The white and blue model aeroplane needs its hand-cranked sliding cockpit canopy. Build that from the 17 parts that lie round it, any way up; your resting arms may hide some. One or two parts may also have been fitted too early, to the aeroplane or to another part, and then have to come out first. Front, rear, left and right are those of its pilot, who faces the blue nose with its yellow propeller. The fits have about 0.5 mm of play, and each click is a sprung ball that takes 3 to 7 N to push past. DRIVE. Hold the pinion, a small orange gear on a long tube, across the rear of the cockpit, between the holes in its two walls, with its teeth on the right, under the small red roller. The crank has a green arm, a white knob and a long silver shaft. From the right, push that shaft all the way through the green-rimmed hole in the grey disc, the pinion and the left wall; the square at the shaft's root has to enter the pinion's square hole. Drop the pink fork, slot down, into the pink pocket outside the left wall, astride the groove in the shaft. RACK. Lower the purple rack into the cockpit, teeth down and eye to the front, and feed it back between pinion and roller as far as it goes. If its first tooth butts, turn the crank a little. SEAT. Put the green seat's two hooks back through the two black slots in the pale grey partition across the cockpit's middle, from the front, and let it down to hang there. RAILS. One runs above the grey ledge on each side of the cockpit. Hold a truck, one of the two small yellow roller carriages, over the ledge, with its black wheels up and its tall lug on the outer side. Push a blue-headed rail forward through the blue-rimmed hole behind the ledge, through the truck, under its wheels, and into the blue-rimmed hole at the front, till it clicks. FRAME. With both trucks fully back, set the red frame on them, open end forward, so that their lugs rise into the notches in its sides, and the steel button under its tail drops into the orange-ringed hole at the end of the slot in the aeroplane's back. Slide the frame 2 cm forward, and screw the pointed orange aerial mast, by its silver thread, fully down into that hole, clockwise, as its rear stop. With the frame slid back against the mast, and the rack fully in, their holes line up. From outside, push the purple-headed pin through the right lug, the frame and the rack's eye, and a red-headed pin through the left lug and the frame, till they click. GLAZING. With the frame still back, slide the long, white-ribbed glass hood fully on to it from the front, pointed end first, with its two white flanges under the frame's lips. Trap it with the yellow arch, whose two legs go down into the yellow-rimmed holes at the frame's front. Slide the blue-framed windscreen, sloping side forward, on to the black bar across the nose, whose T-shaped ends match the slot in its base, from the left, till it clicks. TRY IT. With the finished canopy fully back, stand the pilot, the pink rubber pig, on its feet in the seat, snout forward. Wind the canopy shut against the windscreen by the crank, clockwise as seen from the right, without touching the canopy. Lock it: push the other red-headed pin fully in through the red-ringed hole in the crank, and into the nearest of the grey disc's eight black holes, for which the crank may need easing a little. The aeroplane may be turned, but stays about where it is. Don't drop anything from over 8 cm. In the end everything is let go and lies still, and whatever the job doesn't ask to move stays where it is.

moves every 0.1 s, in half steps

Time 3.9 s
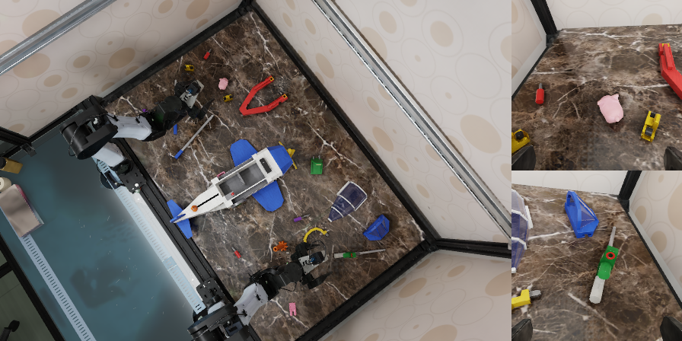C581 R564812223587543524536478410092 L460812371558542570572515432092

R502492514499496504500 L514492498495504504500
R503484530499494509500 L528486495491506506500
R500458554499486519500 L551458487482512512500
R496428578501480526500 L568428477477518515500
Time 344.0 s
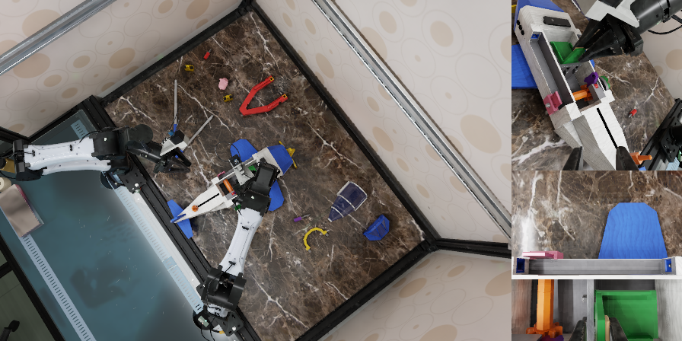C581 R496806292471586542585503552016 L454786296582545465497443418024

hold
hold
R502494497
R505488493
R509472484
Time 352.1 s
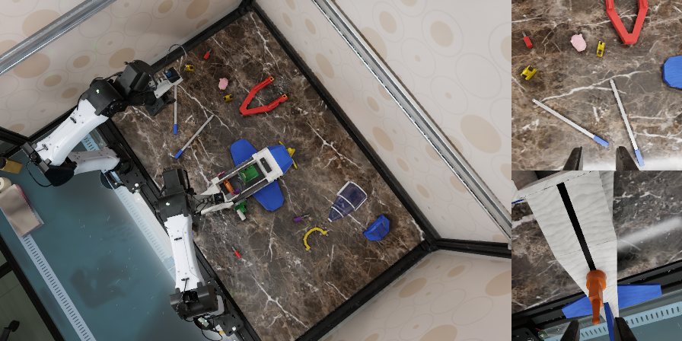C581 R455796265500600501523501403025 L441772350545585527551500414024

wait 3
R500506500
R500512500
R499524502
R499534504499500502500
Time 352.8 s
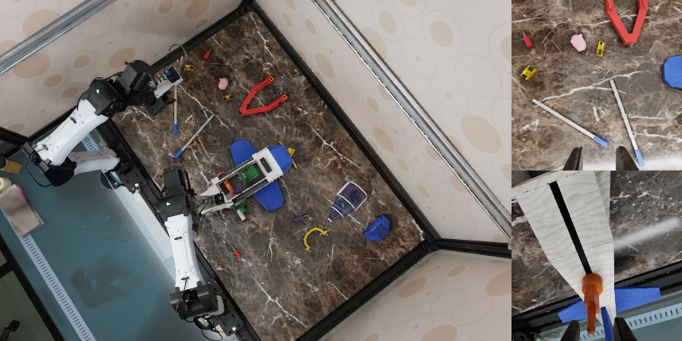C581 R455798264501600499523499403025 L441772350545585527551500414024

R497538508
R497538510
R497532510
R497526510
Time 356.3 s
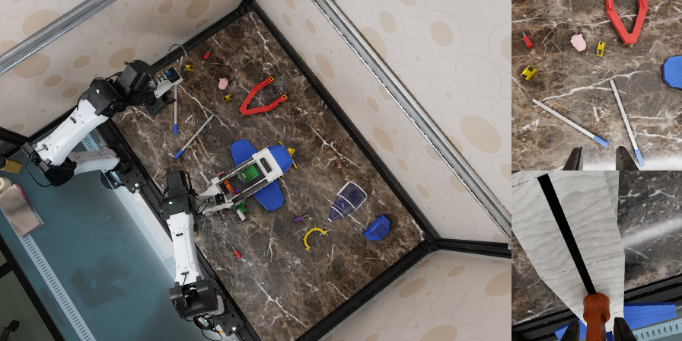C581 R454806265500600500523500403025 L441772350545585527551500414024

R500504500
R501504498
R501504498
R501506498
R501504498
R501504498
R501504498
R501504498
R501504498
R501504498
R501504498
R501504498
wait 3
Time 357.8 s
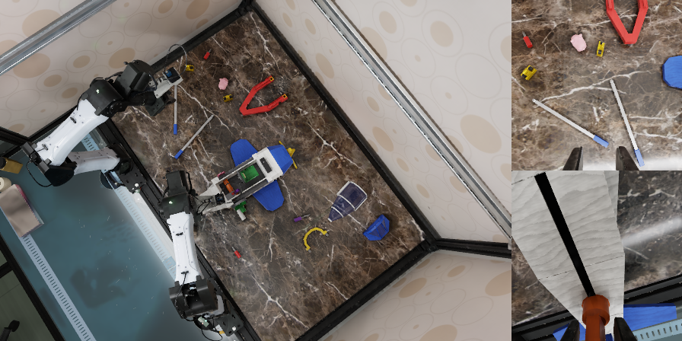C581 R454806265500600500524500403025 L441772350545585527551500414024

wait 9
R500500500500500500495
R500500500500500500495
R500500500500500500490
R500500500500500500490
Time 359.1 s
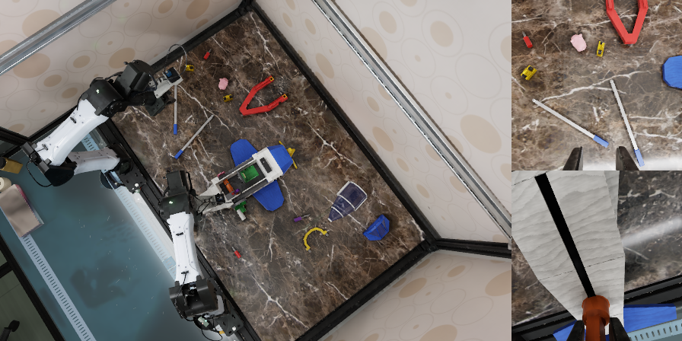C581 R454806265500600500524500403016 L441772350545585527551500414024

R500500500500500500491
R500500500500500500493
R500500500500500500494
R500500500500500500495
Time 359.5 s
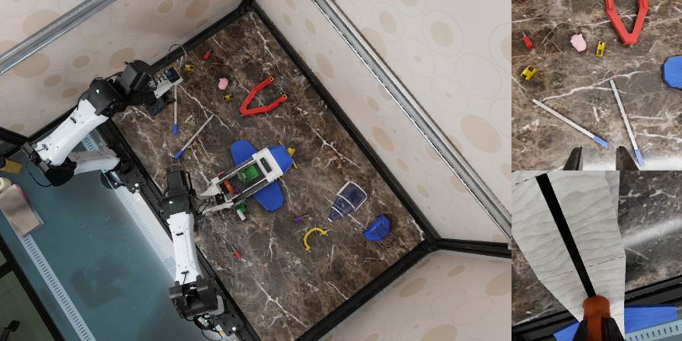C581 R454806265500600500524500403012 L441772350545585527551500414024

R500500500500500500505
R500500500500454500500
R500498500500410500500
R500498500500372500500
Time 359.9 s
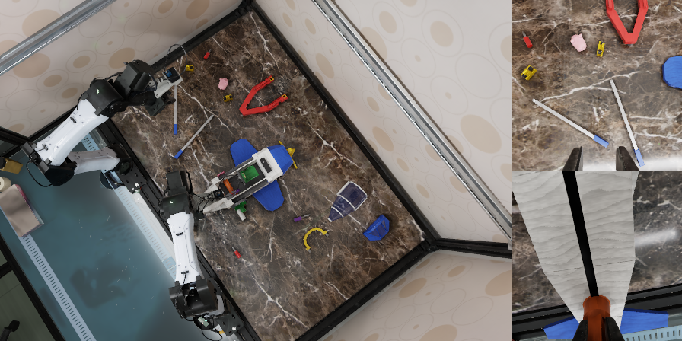C581 R454806265500600500545500411011 L441772350545585527551500414024

R500498500501354498500
R500498500501344498505
R500498500503340500500
R499498502503336500500
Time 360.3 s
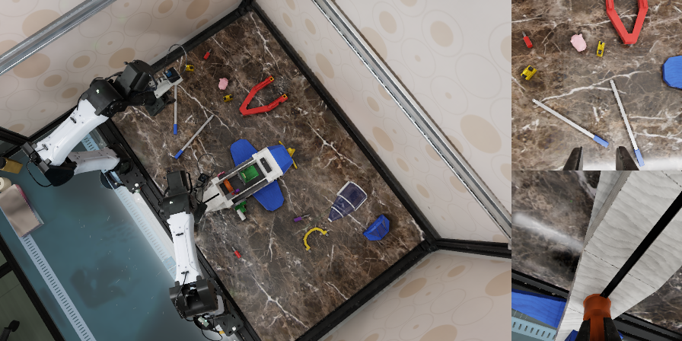C581 R454806265500600499593500463010 L441772350545585527551500414024

R499498502503334500500
R499498502503334500500
R499498502502334501500
R497498500500334500500
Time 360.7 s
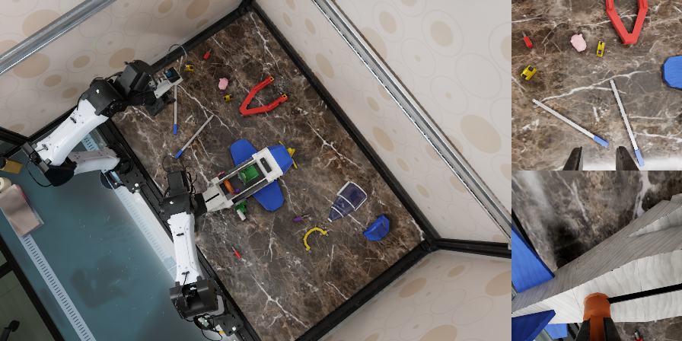C581 R455806265500600499592500539010 L441772350545585527551500414024

R497498500500334500500
R496498502502334501500
R496498502502332501500
R496498502502332501500
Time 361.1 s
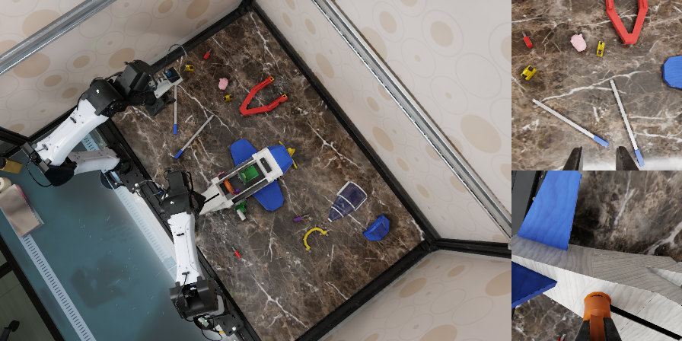C581 R455806265501600500538500592010 L441772350545585527551500414024

R494498501502332501500
R494500501499378502500
R493500500499424502500
R494500498499460502500
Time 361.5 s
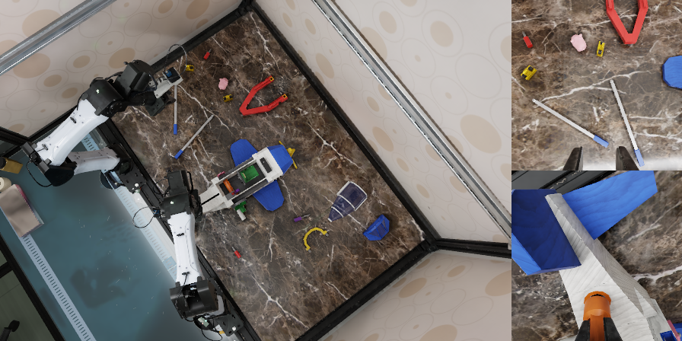C581 R456805266501600500483500599010 L441772350545585527551500414024

R494500498499480502500
R494502498499488502500
R494502498498492503500
R494502498
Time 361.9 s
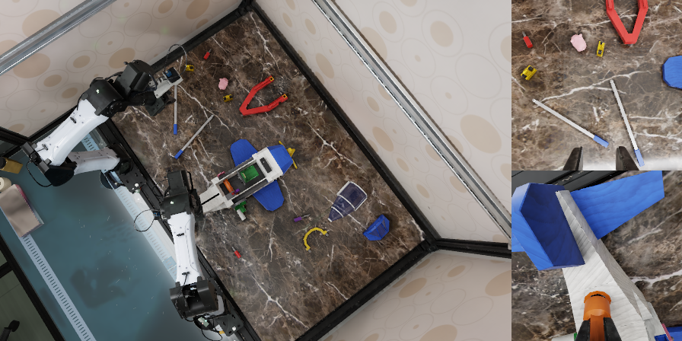C581 R456805266501600501477500597010 L441772350545585527551500414024

R494502498
R494502498
R494502498498500503517
R494502498498500503517
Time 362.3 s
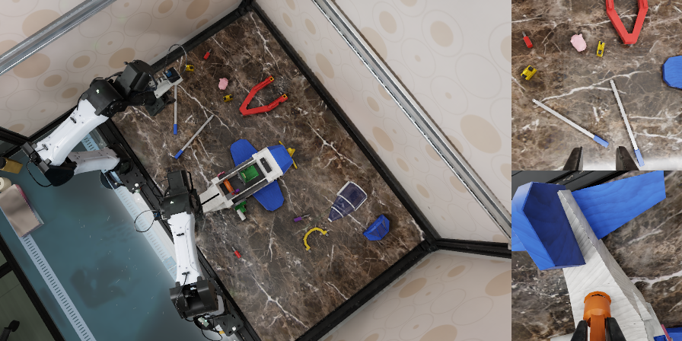C581 R456806266501600500476500597020 L441772350545585527551500414024

R494500498499500502512
R494498498
R494498498
R494498498
R494498498500544503500
R494498498500590503500
